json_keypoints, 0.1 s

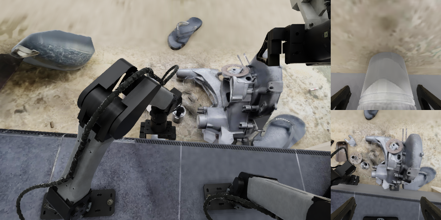R 273 -270 471, 46 2 -89, 1 -100 -1, 93. L 212 3 46, -32 6 -95, -10 -99 -3, 93. Camera 18 2 776, 41 -5 -91, -5 -100 3
{"right": {"points": [218.1, -272.0, 577.3, 272.5, -213.5, 471.3, 273.6, -326.7, 469.9]}, "left": {"points": [250.3, -3.8, 160.0, 206.4, -52.9, 44.8, 217.4, 59.7, 48.2]}}

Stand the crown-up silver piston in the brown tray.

{"left": {"points": [252.3, -4.9, 158.1, 211.4, -56.4, 42.9, 222.3, 56.2, 44.3]}}
